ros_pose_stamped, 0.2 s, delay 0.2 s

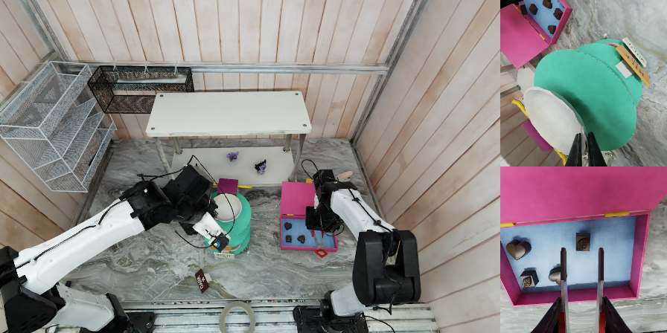R 263 -299 80, 6 -1 -100, -16 -99 0, 38. L 233 32 232, 34 -37 -87, -52 69 -50, 5. Camera -118 -57 882, 63 -2 -78, -2 -100 1
right_pose: {position: {x: 0.2631, y: -0.2993, z: 0.0801}, orientation: {x: 0.996, y: -0.081, z: 0.033, w: 0.002}}
right_gripper: {position: 0.0382}
left_pose: {position: {x: 0.2327, y: 0.0323, z: 0.2320}, orientation: {x: -0.313, y: 0.914, z: -0.238, w: 0.102}}
left_gripper: {position: 0.0053}

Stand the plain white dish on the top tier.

right_pose: {position: {x: 0.2629, y: -0.2993, z: 0.0801}, orientation: {x: 0.996, y: -0.081, z: 0.032, w: 0.002}}
right_gripper: {position: 0.0379}
left_pose: {position: {x: 0.2303, y: 0.0347, z: 0.2113}, orientation: {x: -0.314, y: 0.915, z: -0.233, w: 0.099}}
left_gripper: {position: 0.0000}
